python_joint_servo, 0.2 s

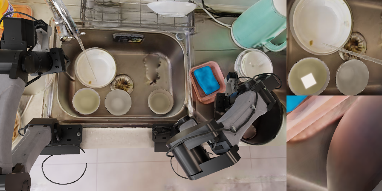R joints -57 65 42 -63 6 -47, 85 -384 291, -4 -11 -99, -18 -98 12, 9. L joints -1 61 54 -62 18 -11, 225 180 372, 33 -30 -90, 7 -94 34, 40. Camera -5 5 1049, 18 -12 -98, -2 -99 12
right.servo_j([-1.001, 1.132, 0.737, -1.091, 0.108, -0.816])
right.gripper.move(0.009)
left.servo_j([-0.016, 1.059, 0.938, -1.083, 0.309, -0.200])
left.gripper.move(0.040)

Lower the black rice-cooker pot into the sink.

right.servo_j([-1.010, 1.133, 0.713, -1.074, 0.116, -0.826])
right.gripper.move(0.000)
left.servo_j([0.016, 1.078, 1.010, -1.129, 0.383, -0.124])
